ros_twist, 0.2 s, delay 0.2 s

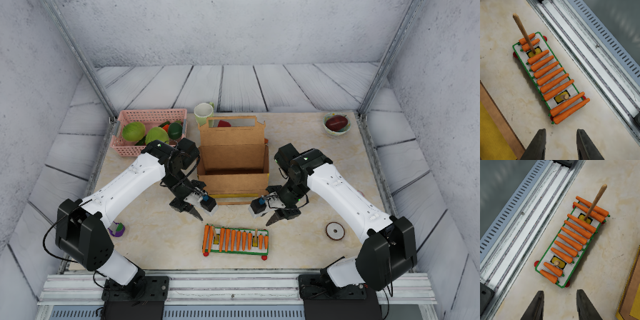R 158 -101 193, -30 54 -79, 88 47 -1, 30. L 176 85 189, -35 -46 -82, -81 59 2, 30. Camera -140 -36 950, 55 1 -83, 0 -100 -2

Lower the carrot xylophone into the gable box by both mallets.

right_twist: {linear: {x: 0.000, y: 0.000, z: 0.000}, angular: {x: 0.00, y: 0.00, z: 0.00}}
right_gripper: {position: 0.030}
left_twist: {linear: {x: 0.004, y: 0.000, z: 0.002}, angular: {x: -0.01, y: 0.00, z: 0.00}}
left_gripper: {position: 0.031}
